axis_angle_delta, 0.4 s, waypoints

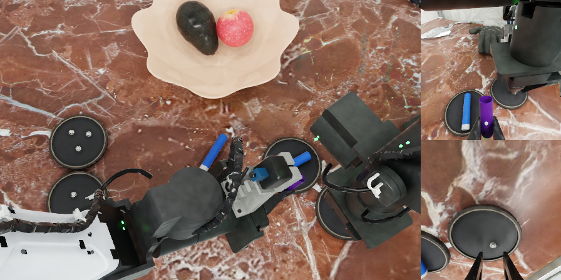R 150 -182 30, -1 2 -100, -86 -51 0, 24. L 172 -85 86, 37 -84 -39, -91 -41 0, 13. Camera 4 2 718, 35 1 -94, 1 -100 -1

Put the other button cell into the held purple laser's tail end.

right position: 0.2 -0.3 -1.1; rotation: -0.96 0.01 -0.28 2.0; gripper: 2.4
left position: 0.0 0.0 0.0; rotation: 0.32 0.93 0.15 0.2; gripper: 0.6
